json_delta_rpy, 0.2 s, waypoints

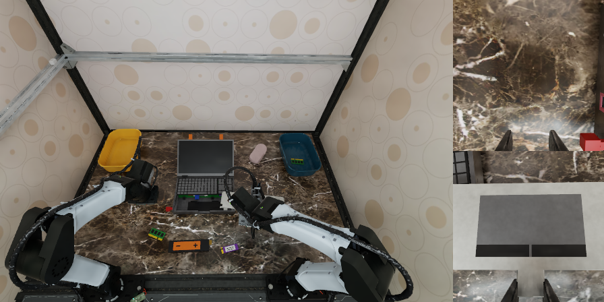R 221 -168 94, 46 -7 -89, -12 -99 1, 22. L 306 233 72, 36 0 -93, 0 -100 0, 31. Camera -129 -50 875, 65 -2 -76, -1 -100 2

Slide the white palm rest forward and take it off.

{"right": {"position": {"x": 21.4, "y": -58.8, "z": -9.1}, "rotation": {"roll": 1.4, "pitch": -0.9, "yaw": 7.0}, "grip": 0.08}, "left": {"position": {"x": 0.1, "y": 0.0, "z": 0.0}, "grip": 0.34}}
